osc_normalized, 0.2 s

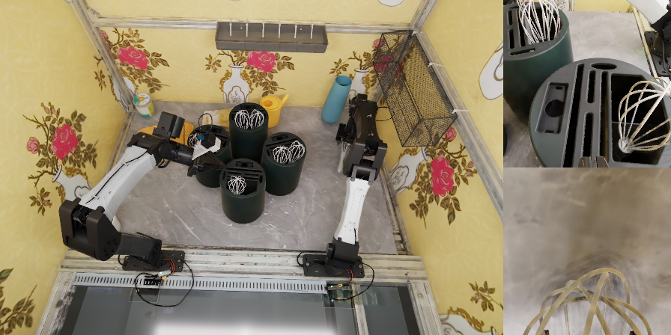R 512 -421 26, 10 -4 -99, -31 -95 0, 47. L 235 77 257, -1 -89 -46, -100 0 1, 1. Camera -199 -27 941, 53 1 -85, 3 -100 1

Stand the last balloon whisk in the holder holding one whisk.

[-0.061, 0.041, 0.135, 0.007, -0.069, 0.036, 0.95, 0.000, 0.000, 0.000, 0.000, 0.000, 0.000, 0.97]
